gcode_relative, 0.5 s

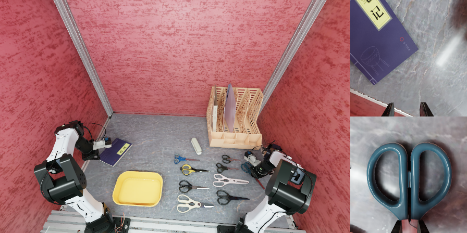R 288 -451 15, 8 4 -100, 45 -89 0, 15. L 285 435 129, 7 -15 -99, -86 -51 1, 29. Camera -86 -17 862, 69 5 -72, 7 -100 0

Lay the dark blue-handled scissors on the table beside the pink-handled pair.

T1 G91 G1 X3.9 Y-2.3 Z13.4 A-0.2 B-0.2 C0.0 S33.6
T2 G91 G1 X0.0 Y0.0 Z0.0 A0.0 B0.0 C0.0 S29.8
